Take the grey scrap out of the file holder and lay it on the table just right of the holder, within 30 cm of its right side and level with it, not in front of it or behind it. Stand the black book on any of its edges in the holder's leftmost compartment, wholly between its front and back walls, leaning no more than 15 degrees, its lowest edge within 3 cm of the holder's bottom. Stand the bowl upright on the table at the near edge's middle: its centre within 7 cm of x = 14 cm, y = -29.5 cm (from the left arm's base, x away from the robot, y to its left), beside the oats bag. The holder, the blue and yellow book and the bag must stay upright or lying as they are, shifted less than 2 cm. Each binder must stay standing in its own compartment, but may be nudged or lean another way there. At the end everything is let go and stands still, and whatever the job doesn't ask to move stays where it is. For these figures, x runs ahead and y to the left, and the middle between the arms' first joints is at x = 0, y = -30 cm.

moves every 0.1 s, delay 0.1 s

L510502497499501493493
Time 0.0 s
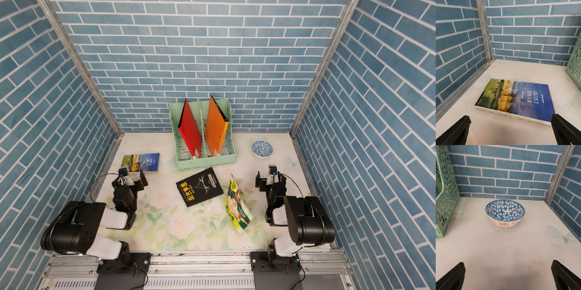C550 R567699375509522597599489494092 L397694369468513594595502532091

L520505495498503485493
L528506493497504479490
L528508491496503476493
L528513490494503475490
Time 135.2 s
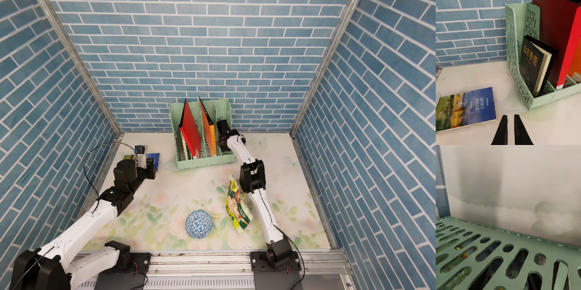C550 R514723434501587549516549414037 L428670372510535593599501489008

R497500501500499501500
R498500499
R498500499
R498505498
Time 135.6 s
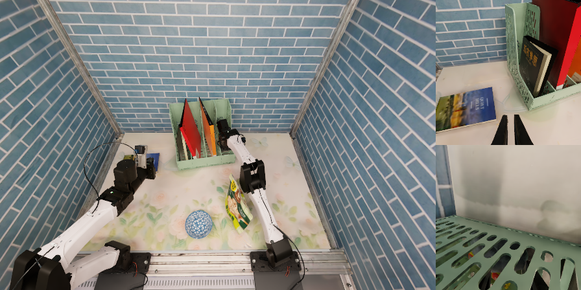C550 R514722435500586551516550415037 L428670372510535593599501489008

R498505498
R498505498
R498505498
R498504499
R498504499
R499503499
hold
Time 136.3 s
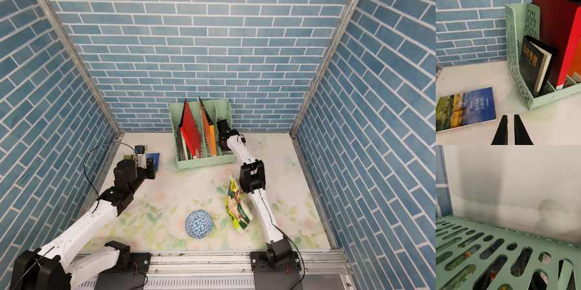C550 R513723434500587550516549414037 L428670372510535593599501489008

hold
hold
R499500499499499500494
R499501498499499500494
R500501497498500500493
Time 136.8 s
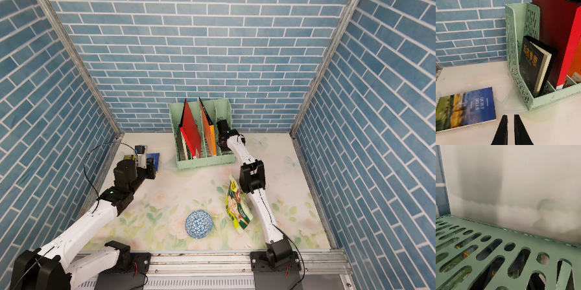C550 R513723434499587549516549414033 L428670372510535593599501489008

R501502495
R502501493497500499500
R502501491496500499500
R503501488495500499500
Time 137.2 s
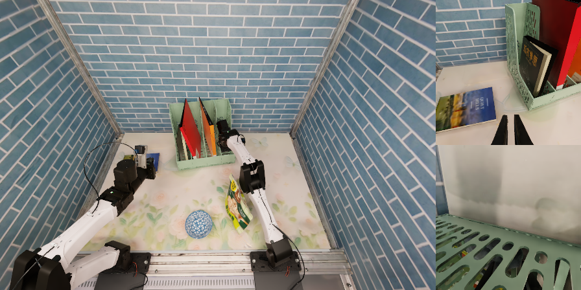C550 R513723434499587549516548414028 L428670372510535593599501489008

R503500486494501499500
R503500486494501499500
R503499486494501500500
R503498484493501499500
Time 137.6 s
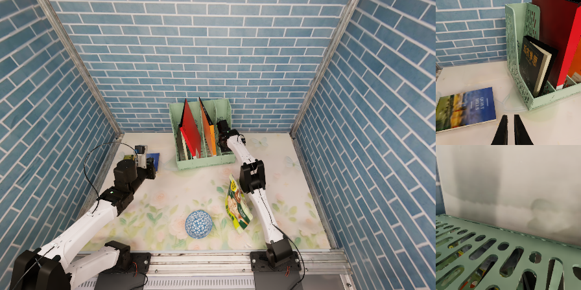C550 R513723433500588547517547413028 L428670372510535593599501489008

R503498483493501499500
R503498484493501500500
R502498486494501500500
R502498486494501500500
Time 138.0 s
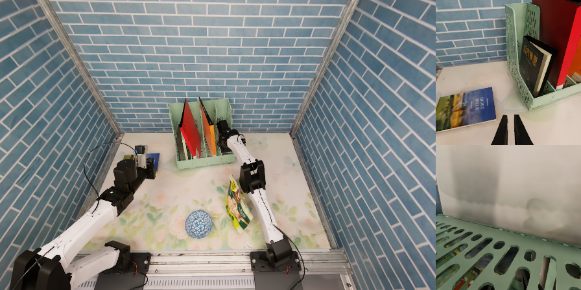C550 R513723432500589546517545412028 L428670372510535593599501489008

R502498487494501499500
R502498487494501499500
R502498489496501499500
R501502497
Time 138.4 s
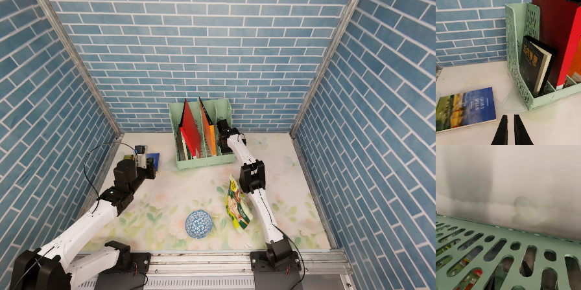C550 R514723428500591541517540410028 L428670372510535593599501489008

R500499503
R500496505
R500496505
R500496506
R500497504
R500497504
R500497504
R500497503
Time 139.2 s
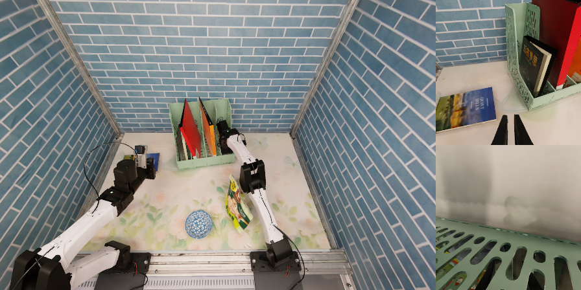C550 R514724427501592539517539409027 L428670372510535593599501489008

R500498502
R501498501
hold
hold
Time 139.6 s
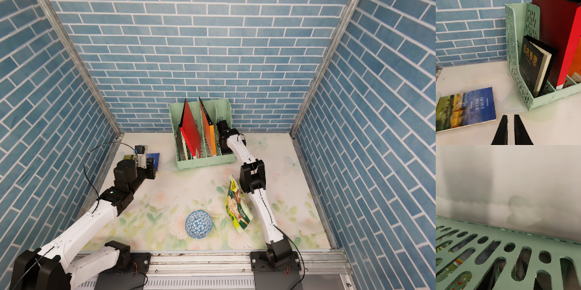C550 R514724428500591541517540410027 L428670372510535593599501489008

R501498500
R501498500
R501498500
R501498500
R501498500
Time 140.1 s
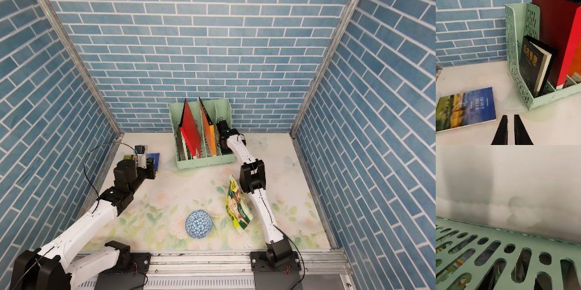C550 R514724428501591541517540410027 L428670372510535593599501489008

R500498500
R500494499500500501495
R500489500501500501495
R499483502503500501487
R499477504504500501489
R498475509507500502489
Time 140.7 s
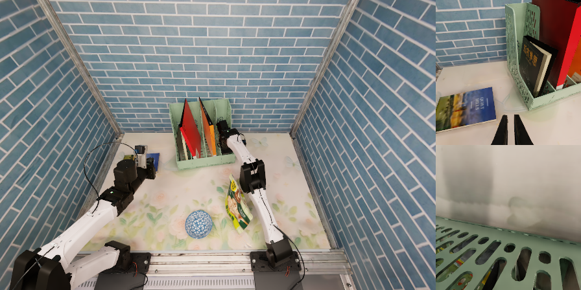C550 R514723428501591541517540410015 L428670372510535593599501489008

R497476514509500502494
R496483520511500502492
R496488525513500502500
R495493528513499503500
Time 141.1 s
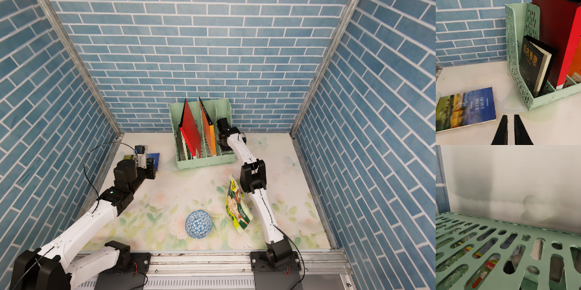C550 R514718431500589546516546412000 L428670372510535593599501489008

R495498528513499502500
R496505523510499502500
R498512519507499501500
R500519512503499500500
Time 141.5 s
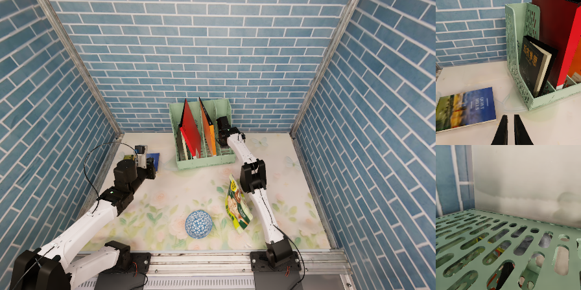C550 R512715437497583556514556418000 L428670372510535593599501489008

R501524508
R502526503498499499500
R503528499496499498500
R503527493493499498500
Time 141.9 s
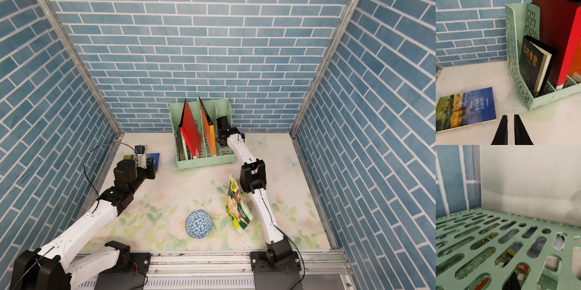C550 R511715439497581559514558420000 L428670372510535593599501489008

R504527487491499497500
R505526484489499497500
R505524484490500498500
R505520485490500498500
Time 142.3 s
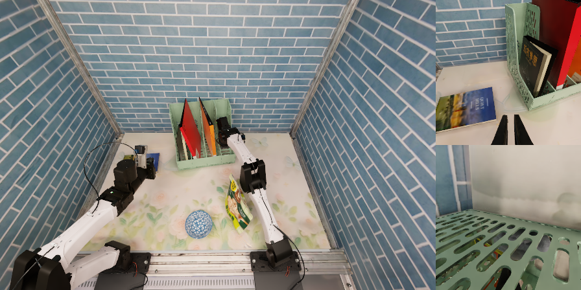C550 R512717436498584554515554417000 L428670372510535593599501489008

R503517489492500499500
R503513490493500499500
R502517489493500500500
R503523486491500499500
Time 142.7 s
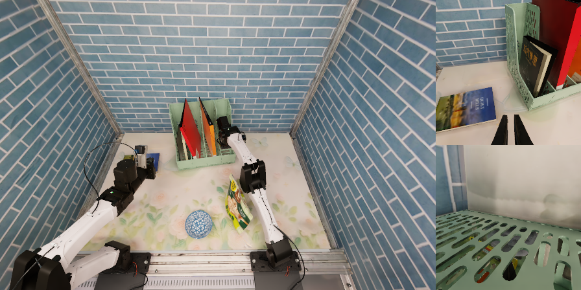C550 R513716433500586551516550415000 L428670372510535593599501489008

R502522488492499499500
R500510494496499501500
R499508497
R499508497
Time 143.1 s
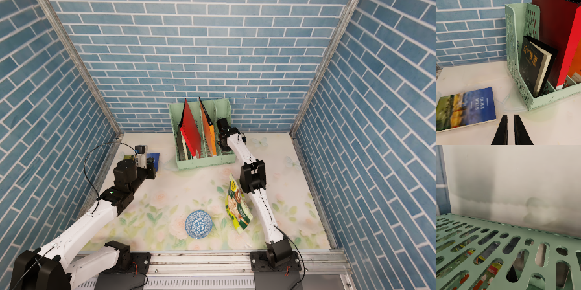C550 R514721430502589545517544412000 L428670372510535593599501489008

R498503499
R498500501
R497495503
R498495503
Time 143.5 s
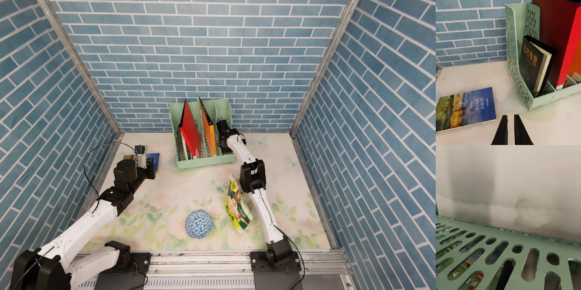C550 R514723429501590543517542411000 L428670372510535593599501489008

R498495502
R499495502
R500496501
R500498500
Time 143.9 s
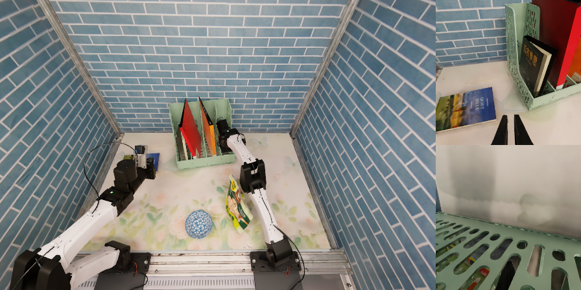C550 R513722430499590544517544412000 L428670372510535593599501489008

hold
R501504498
R501504499
R501503499
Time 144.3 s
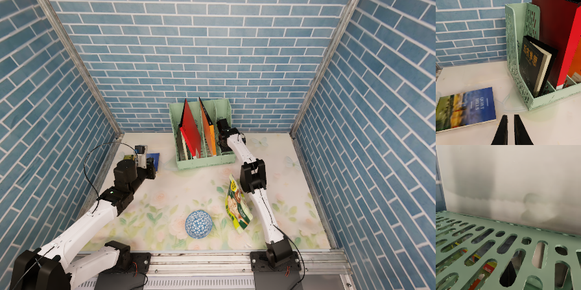C550 R513721430499589545517544412000 L428670372510535593599501489008

R501502499
R501502499
R500502499
R500502499
R501502499
R501502500
R501502500
hold
R500502500
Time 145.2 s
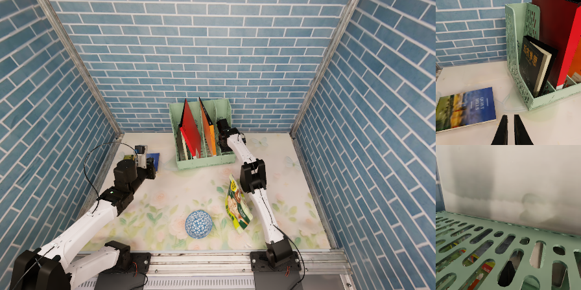C550 R513721430499589545517544412000 L428670372510535593599501489008

R500503500
R500504500
R499499506503500500500
R498495511506500500500
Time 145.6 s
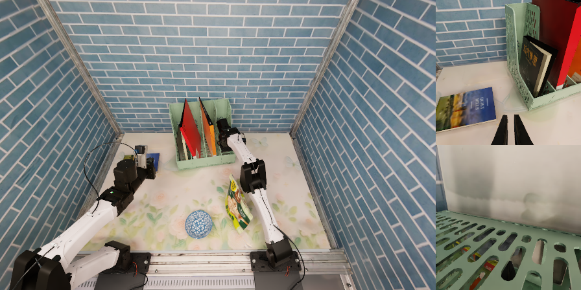C550 R513720430499589545517545412000 L428670372510535593599501489008

R497495517508500501500
R498495521510501501500
R499497519509501501500
R499505517507501500500
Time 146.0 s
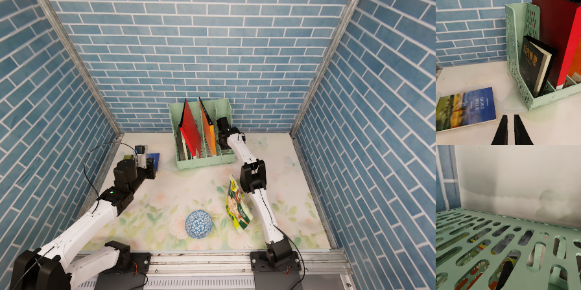C550 R512717434497586551516550415000 L428670372510535593599501489008

R499510514506500499500
R500513512504500499500
R501516510503500499500
R501517508
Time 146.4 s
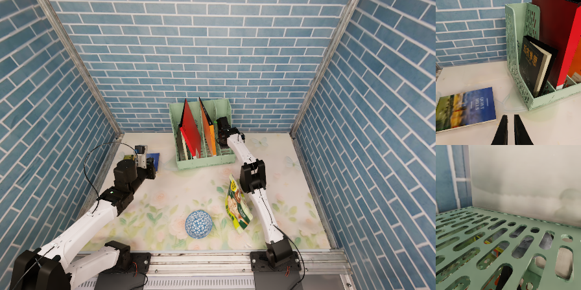C550 R511717437496583555515555418000 L428670372510535593599501489008

R501516507
R502517505
R502518504
R502516503
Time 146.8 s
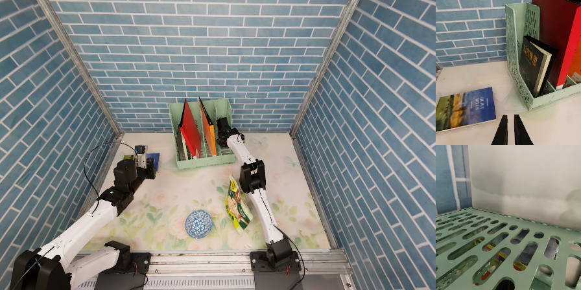C550 R511718438496582557515556419000 L428670372510535593599501489008

R502517502
R502514502
R502510502
R502509503
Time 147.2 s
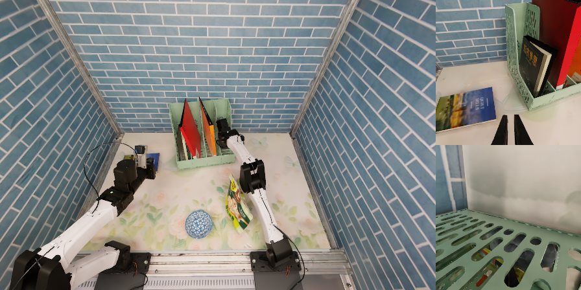C550 R511720438496583556515556418000 L428670372510535593599501489008

R502509502
R502507502
R502507501
R502505500
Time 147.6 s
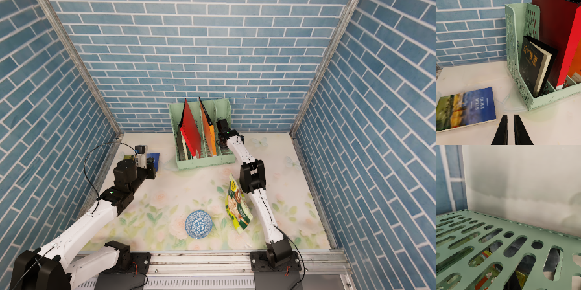C550 R511721439496582557515557419000 L428670372510535593599501489008

R502505500
R501505499
R501505498
R501504498
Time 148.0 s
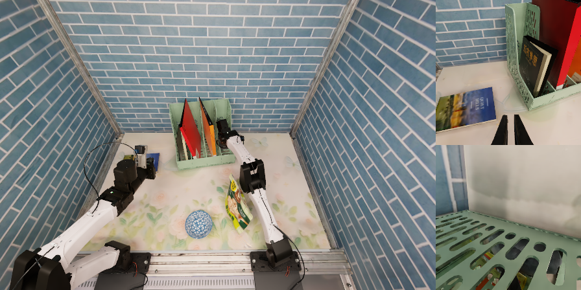C550 R511721439497582557516557420000 L428670372510535593599501489008

R501504498
R501504498
R501504498
R501504498
R501504498
R501504498
R501504498
R500504498
R501503494496500499500
R502503490494500499500
R502502485492500499500
R503502479490500499500
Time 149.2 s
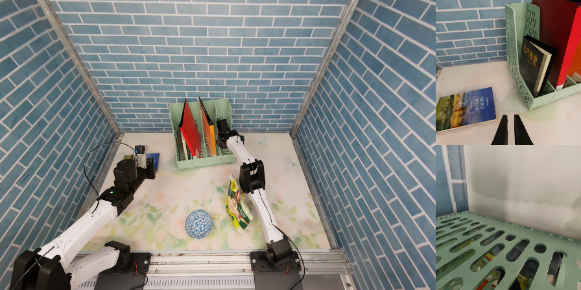C550 R511721439497582557516557419000 L428670372510535593599501489008

R504502475489500498500
R504502471487500498500
R504502471487500498500
R503501472487500498500
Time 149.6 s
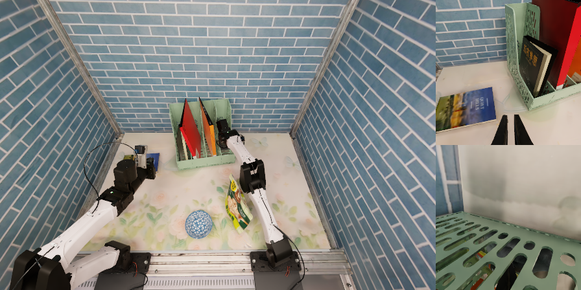C550 R512721437498584554516554417000 L428670372510535593599501489008

R503501471487500499500
R504501470486500498500
R503501472487500499500
R503501471487500498500
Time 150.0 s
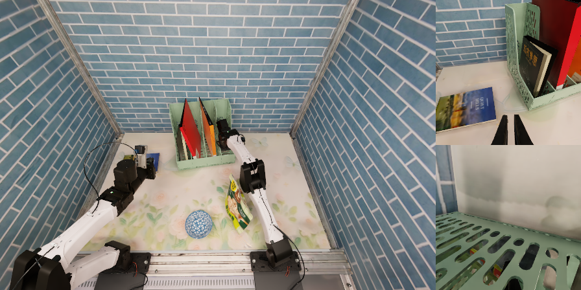C550 R513721434499586550517550415000 L428670372510535593599501489008

R503501472488500499500
R503501472488500499500
R503501473488500499500
R501500478490500499500
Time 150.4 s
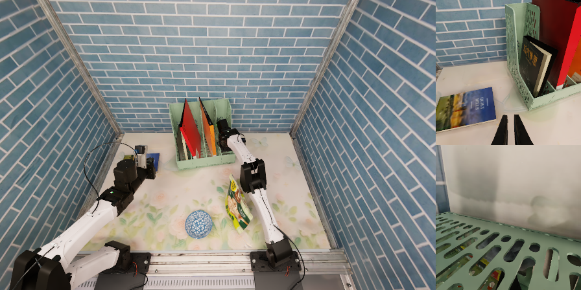C550 R513721432500588547517546413000 L428670372510535593599501489008

R500498482492500500500
R500498484493500500500
R498497488495500501500
R497495493
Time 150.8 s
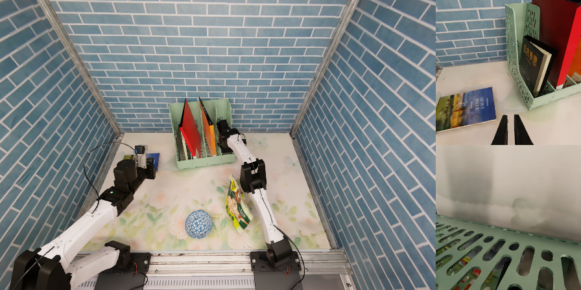C550 R515722428501591541518540410000 L428670372510535593599501489008

R496494497
R496492503
R496492507504500502500
R497492508505500501500
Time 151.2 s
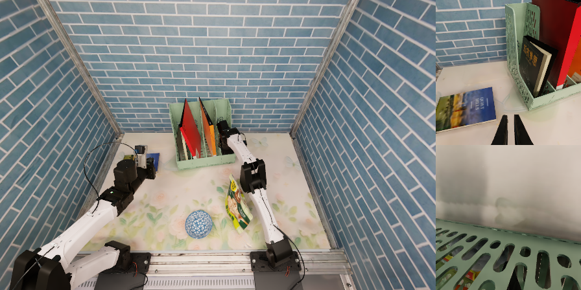C550 R515723424502593536517535408000 L428670372510535593599501489008

R498492508504500501500
R498493506504500501500
R499494505
R500498502
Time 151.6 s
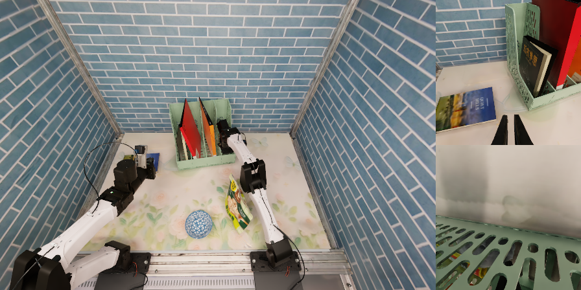C550 R515723426501593538517537409000 L428670372510535593599501489008

R500493501
R500492501
R500493500
R500493500
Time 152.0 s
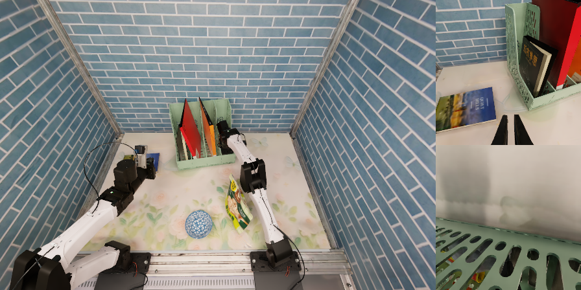C550 R514724426501592538517537409000 L428670372510535593599501489008

R500493500
R500493501
R500495501
hold
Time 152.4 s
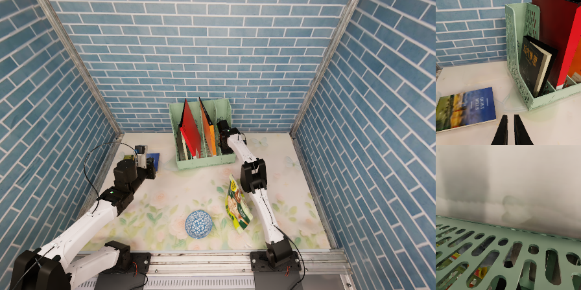C550 R514722426500592539517538409000 L428670372510535593599501489008

hold
hold
R500495500500500499514
R501489499501500500508
R500485503503500500509
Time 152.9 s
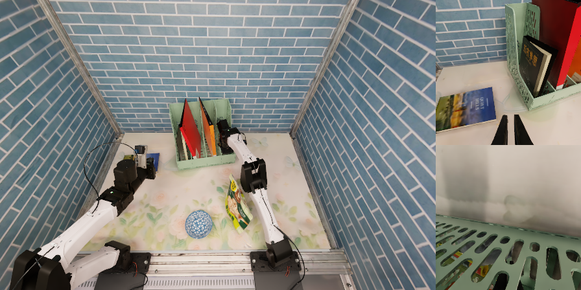C550 R514721426500592540517539409007 L428670372510535593599501489008

R500487505504500500500
R498489515508500501511
R496488524512500501508
R495489531516500502509
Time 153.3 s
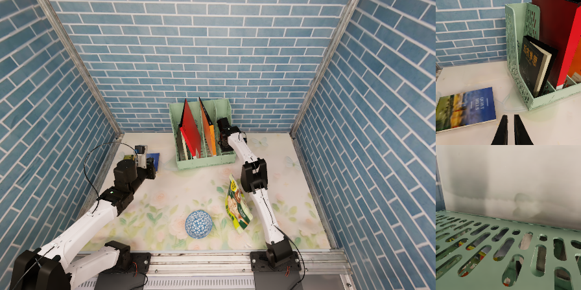C550 R514717428499590543516543411018 L428670372510535593599501489008

R495492535518500502506
R496499534516500501500
R496502532515500501500
R497508526512500501500
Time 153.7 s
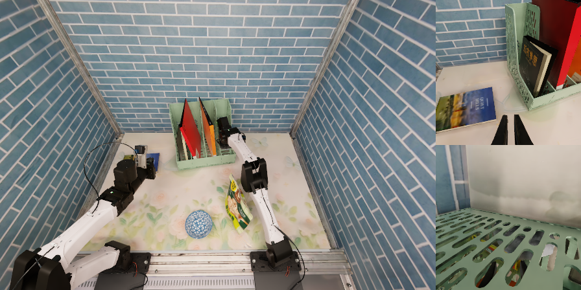C550 R512715436497583556515556418025 L428670372510535593599501489008

R499519520507500500500
R500528512
R501530508
R501532505
